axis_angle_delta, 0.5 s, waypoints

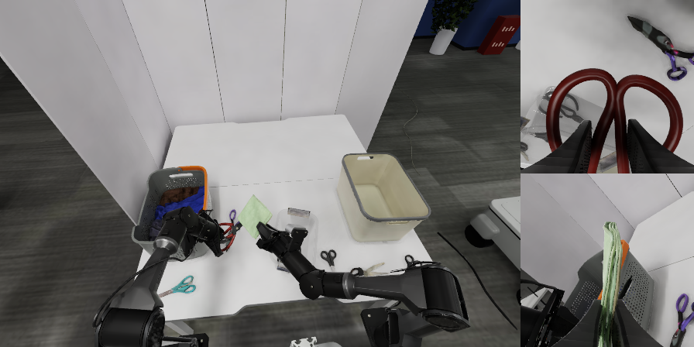R 280 53 299, 83 55 -8, 34 -62 -71, 7. L 300 194 216, 22 -37 -90, 92 38 6, 26. Camera -94 70 936, 69 -3 -73, -7 -100 -3

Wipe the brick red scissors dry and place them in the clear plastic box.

right position: 1.8 -6.3 2.9; rotation: -0.63 0.38 -0.68 1.6; gripper: 0.0
left position: 0.0 0.0 0.0; rotation: -0.76 0.50 0.42 0.1; gripper: 0.0
